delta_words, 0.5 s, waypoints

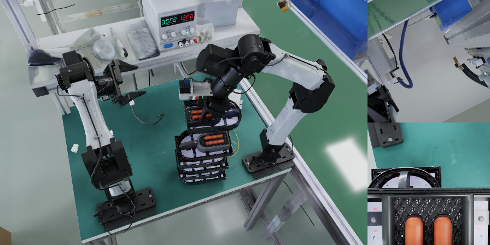R 58 707 550, -44 90 -8, -11 4 99, 60. L -138 668 640, 82 31 48, -30 -47 83, 79. Camera 1031, 0 81 59, 100 0 0

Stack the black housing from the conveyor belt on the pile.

R left 25 up 1 near 32 tipaway 2 tipleft 4 close 41 L right 0 close 1
